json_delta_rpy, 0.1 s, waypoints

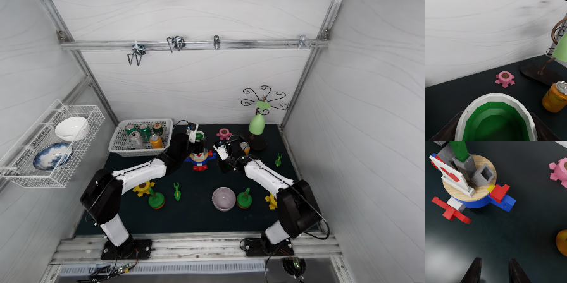R 358 -113 134, 52 37 -77, 58 -81 0, 29. L 447 3 236, 87 -40 -28, -42 -91 0, 66. Camera -135 -60 882, 65 -1 -76, -2 -100 0

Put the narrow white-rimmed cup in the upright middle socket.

{"right": {"position": {"x": 0.3, "y": -0.3, "z": 0.3}, "rotation": {"roll": -0.4, "pitch": 0.3, "yaw": -0.5}, "grip": 0.34}, "left": {"position": {"x": 0.7, "y": 1.0, "z": -8.2}, "rotation": {"roll": -0.1, "pitch": -0.1, "yaw": -0.1}, "grip": 0.29}}
